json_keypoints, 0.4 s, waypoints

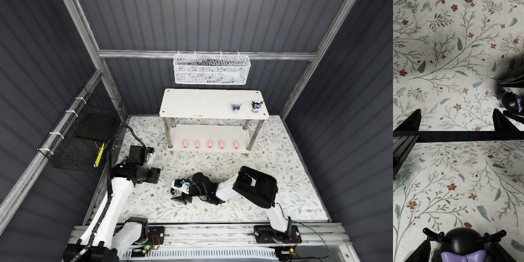R 186 170 23, 7 91 -40, 100 -8 0, 64. L 232 277 143, 41 -9 -91, -21 -98 0, 77. Camera -118 70 885, 64 -1 -77, -1 -100 1
{"right": {"points": [178.1, 60.3, 71.2, 144.4, 173.2, 23.4, 228.6, 166.8, 23.4]}, "left": {"points": [183.1, 287.7, 251.8, 221.7, 229.7, 142.6, 241.7, 325.1, 142.5]}}

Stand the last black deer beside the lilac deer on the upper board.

{"right": {"points": [179.3, 62.7, 73.2, 157.1, 175.4, 26.0, 221.0, 169.9, 26.2]}, "left": {"points": [183.1, 287.7, 251.7, 221.6, 229.6, 142.5, 241.7, 325.2, 142.4]}}
